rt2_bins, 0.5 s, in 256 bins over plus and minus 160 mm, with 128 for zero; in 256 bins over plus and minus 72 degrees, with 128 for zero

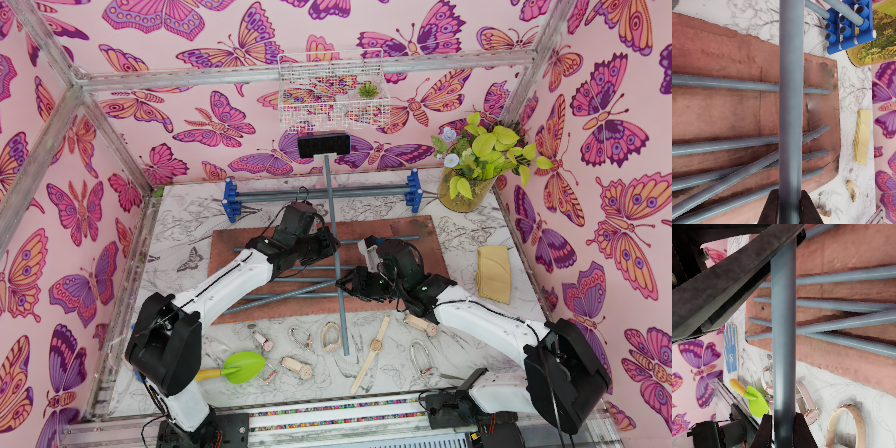R 269 -34 152, 34 75 -57, 8 -62 -78, 14. L 376 -25 159, 42 -61 -68, -5 -76 65, 12. Camera -97 1 943, 56 -4 -83, -8 -100 -1

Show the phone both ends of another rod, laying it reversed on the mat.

0 114 107 145 127 117 125 174 132 120 136 142 116 101 255
